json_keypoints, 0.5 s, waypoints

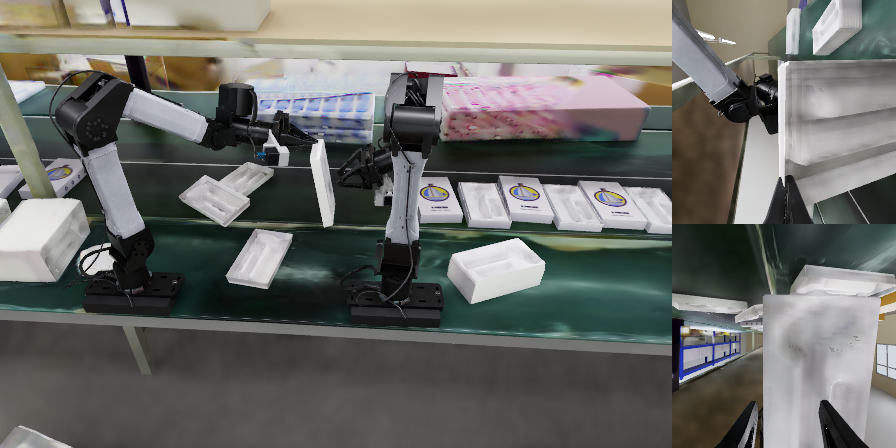R 236 -157 157, -2 91 -42, -100 -2 0, 47. L 241 -88 242, 1 -99 -15, -2 15 -99, 2. Camera -703 -198 710, 80 5 -59, 6 -100 0
{"right": {"points": [238.3, -265.7, 208.1, 269.1, -156.2, 157.3, 202.5, -157.8, 157.1]}, "left": {"points": [240.6, 30.1, 260.3, 241.1, -86.8, 231.0, 241.4, -90.2, 252.9]}}

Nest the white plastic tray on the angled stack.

{"right": {"points": [238.7, -236.9, 197.7, 271.5, -126.9, 149.2, 204.6, -127.0, 149.9]}, "left": {"points": [240.7, 30.2, 259.8, 241.4, -86.8, 231.0, 241.8, -89.9, 250.8]}}
